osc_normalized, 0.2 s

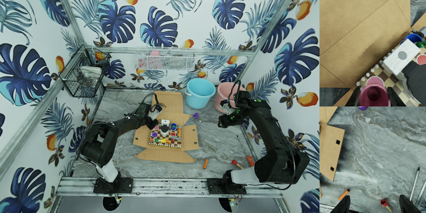R 289 -316 206, 23 6 -97, 25 -97 0, 69. L 367 92 100, 44 -48 -76, -74 -67 -1, 37. Camera -135 84 854, 64 -2 -76, 0 -100 3

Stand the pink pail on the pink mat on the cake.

[0.002, 0.003, 0.006, -0.001, -0.003, 0.003, -0.49, -0.006, -0.016, -0.003, 0.000, 0.000, -0.013, 0.31]
